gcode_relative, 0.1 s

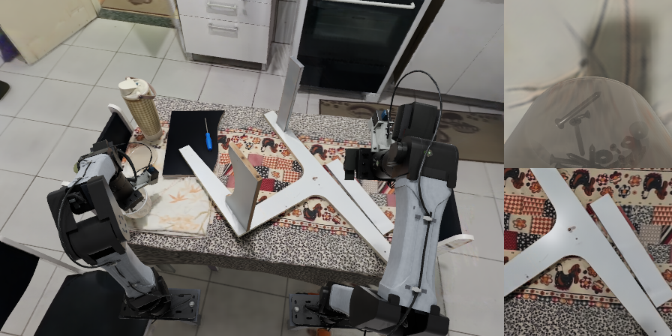R 282 -271 309, 48 1 -88, 2 -100 0, 92. L 277 366 33, -1 -1 -100, -67 -74 2, 3. Camera -86 -3 891, 52 0 -86, 4 -100 2

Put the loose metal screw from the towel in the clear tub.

T2 G91 G1 X0.0 Y0.0 Z0.0 A0.0 B0.0 C0.0 S0.0
